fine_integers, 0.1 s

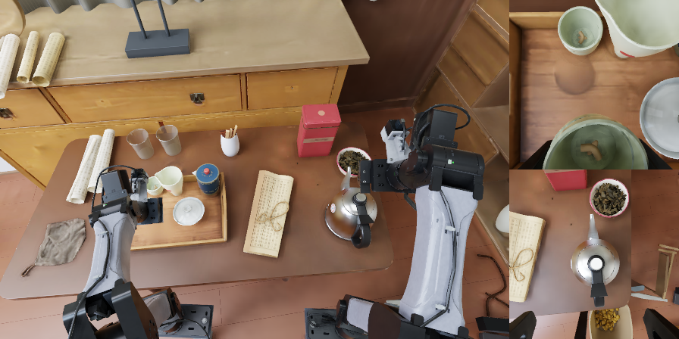R 271 -272 317, 47 1 -88, 2 -100 0, 92. L 269 324 117, 46 6 -88, 13 -99 0, 64. Camera -86 -1 883, 55 3 -83, 3 -100 -1
27127,-27187,31659,-30434,-309,-7681,9200,26875,32371,11692,-30086,-1900,-7492,6427

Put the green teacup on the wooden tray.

27123,-27184,31665,-30432,-308,-7683,9200,27732,33651,7621,-30166,-1964,-7541,5920
